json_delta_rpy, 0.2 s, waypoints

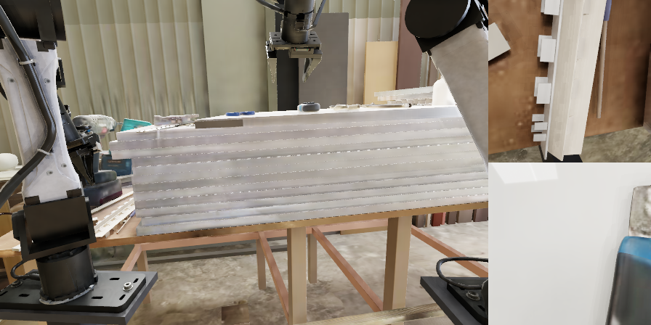R 342 -29 324, 59 10 -80, 13 -99 -3, 68. L 203 419 121, 15 -24 -96, 19 -95 26, 13. Camera -305 11 253, 97 12 -20, 11 -99 -5

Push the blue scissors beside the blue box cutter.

{"right": {"position": {"x": -13.0, "y": 31.1, "z": -6.9}, "rotation": {"roll": -1.0, "pitch": 0.1, "yaw": 4.4}, "grip": 0.85}, "left": {"position": {"x": 0.1, "y": 0.1, "z": 0.0}, "grip": 0.15}}
